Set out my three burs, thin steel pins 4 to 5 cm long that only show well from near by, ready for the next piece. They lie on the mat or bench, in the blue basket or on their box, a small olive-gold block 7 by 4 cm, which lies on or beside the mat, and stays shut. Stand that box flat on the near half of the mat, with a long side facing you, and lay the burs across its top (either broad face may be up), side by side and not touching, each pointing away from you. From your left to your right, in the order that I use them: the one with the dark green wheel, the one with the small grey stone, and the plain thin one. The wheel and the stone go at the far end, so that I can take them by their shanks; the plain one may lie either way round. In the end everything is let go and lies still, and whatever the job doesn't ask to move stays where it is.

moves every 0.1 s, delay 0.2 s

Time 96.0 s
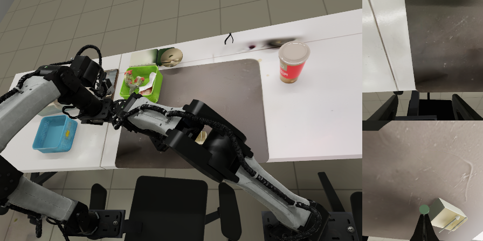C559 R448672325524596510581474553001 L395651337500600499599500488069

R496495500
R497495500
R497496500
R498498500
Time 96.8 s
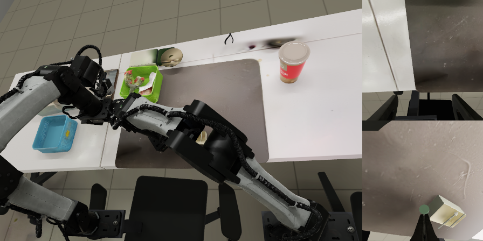C559 R448671324523597511581474553001 L395651337500600499599500488069

R501499501499506502500
R503496501498512504500
R505495501497518506500
R507494499496523508500
R509496499494526509500
R512500498493527509500
R513506496493528509500
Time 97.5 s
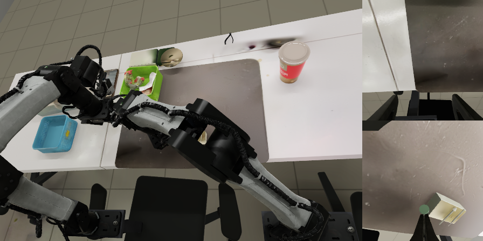C559 R448668325520598510588478543001 L395651337500600499599500488069

R511509495493527509500
R507509497494527511500
R504508499496526512500
R502507500496521510500
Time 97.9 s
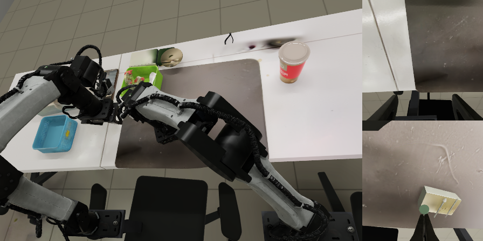C559 R453667324516599503596484521001 L395651337500600499599500488069

R501507500497521510500
R501508501497521511500
R502508499497517509500
R499507501497513507500
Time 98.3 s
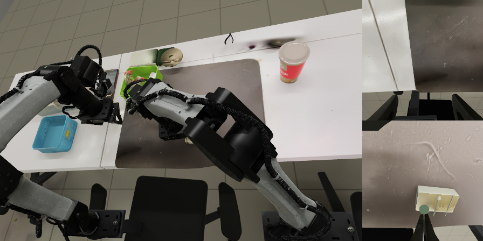C559 R455667324509600501600491503001 L395651337500600499599500488069

R495507501497508506500
R496508500497506505500
R497508499497505504500
R498508499497504504500
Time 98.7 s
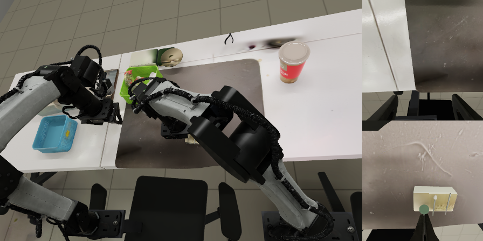C559 R456667325506600501600494494001 L395651337500600499599500488069

R499507499497503503500
R500504500498502502500
R499502500
hold
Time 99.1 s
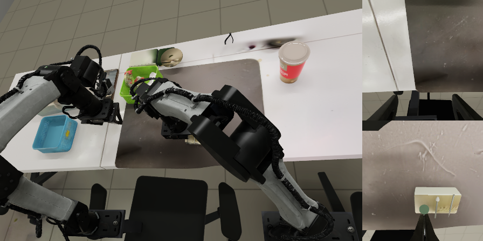C559 R455668325503600499600497491001 L395651337500600499599500488069

R500502499
R501502499
hold
hold
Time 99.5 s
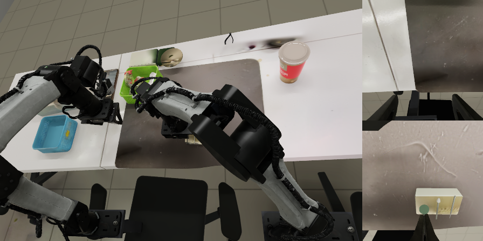C559 R455668325502600498599498490001 L395651337500600499599500488069

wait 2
R500503498
R499506497
R498507497
R498507499
R498507500
R498508499
R499507499
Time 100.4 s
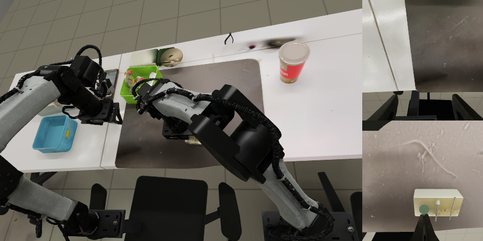C559 R456669324502600498599498490001 L395651337500600499599500488069

R499506499
R499505499
R499505499
R499504499
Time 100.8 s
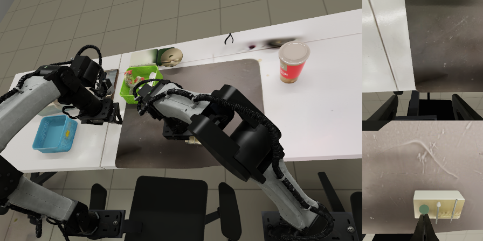C559 R455670324502600499599498490001 L395651337500600499599500488069

R499504499
R499504499
R499504499
R499504499
R499504499
R499504499
R499504499
R499502499
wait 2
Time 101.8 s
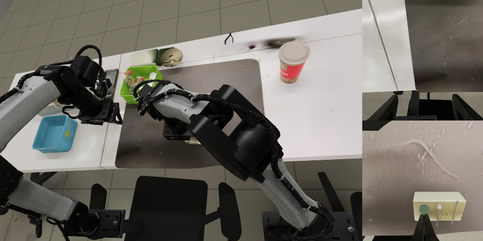C559 R455671324502600498599498489001 L395651337500600499599500488069

R499501500500499500510
R499500500500499500510
R499500500500499500507
hold
hold
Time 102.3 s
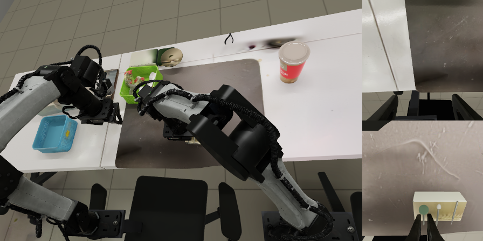C559 R455671324502600498599498489009 L395651337500600499599500488069

hold
R500497500
R500495500
R500489500
R500483501
R502475499
R506470496
R516461487498500498540
R523450481499500499540
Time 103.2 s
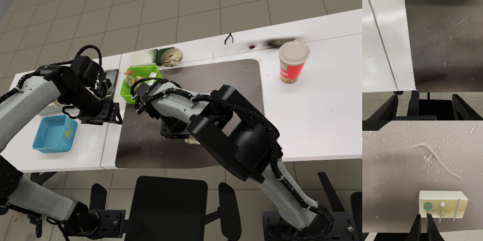C559 R454669325501600499599499490009 L395651337500600499599500488069

R528440477500500500540
R531433475501500501522
R532444474499500499512
R532459474497500497500
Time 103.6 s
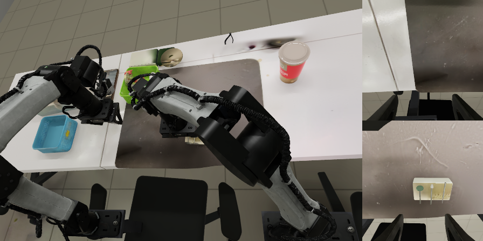C559 R457659322501600499599499490063 L395651337500600499599500488069

R526476480497500496500
R520484485497500497500
R516487488
R514487490
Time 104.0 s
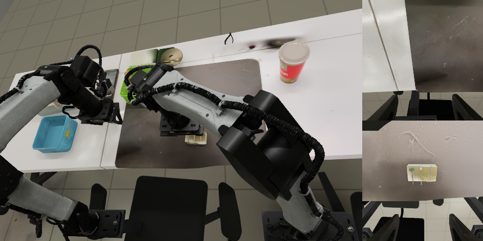C559 R461649318501600500599499490069 L395651337500600499599500488069

R514487490
R513487491
R511488492
R507492496
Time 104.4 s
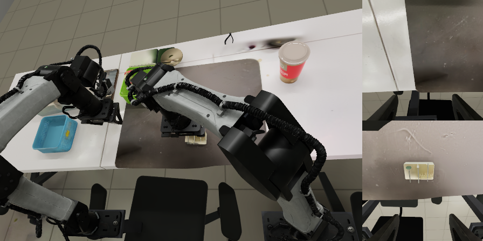C559 R463648317502600498599498490069 L395651337500600499599500488069

R505497498
R502502500
R501502501
hold
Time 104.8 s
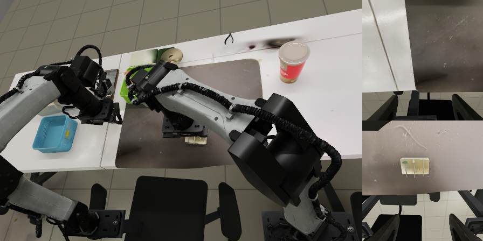C559 R465645315502600498599498490069 L395651337500600499599500488069

hold
hold
hold
hold
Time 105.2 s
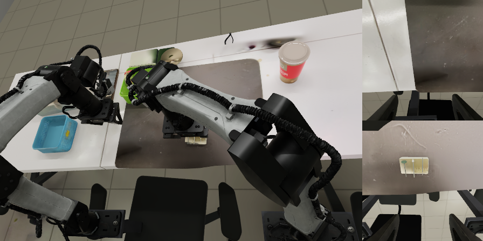C559 R465645315502600498599498490069 L395651337500600499599500488069

hold
hold
hold
hold
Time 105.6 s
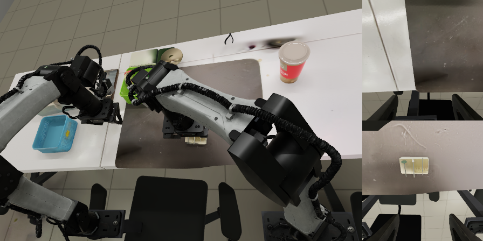C559 R465645315502600498599498490069 L395651337500600499599500488069

hold
hold
hold
hold
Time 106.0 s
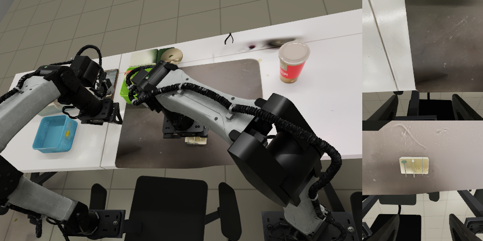C559 R465645315502600498599498490069 L395651337500600499599500488069

done
